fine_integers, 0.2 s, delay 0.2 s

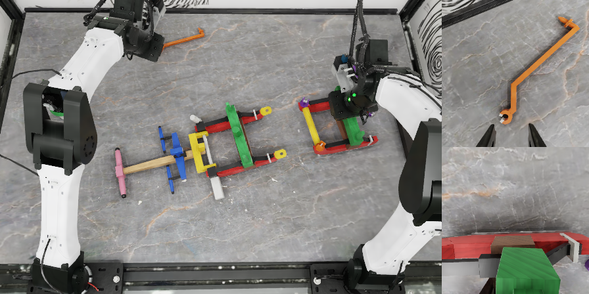R 403 -313 45, 25 4 -97, 20 -98 1, 30. L 586 164 56, 48 -20 -85, -41 -91 -2, 30. Camera -7 5 853, 36 -2 -93, -1 -100 2
40278,-31268,4488,-30906,-3143,-3926,3018,58593,16417,5551,28657,-6234,8134,2980

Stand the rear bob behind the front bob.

40431,-31318,4882,-30837,-3085,-3996,1950,58588,16431,5557,28680,-6231,8121,2926
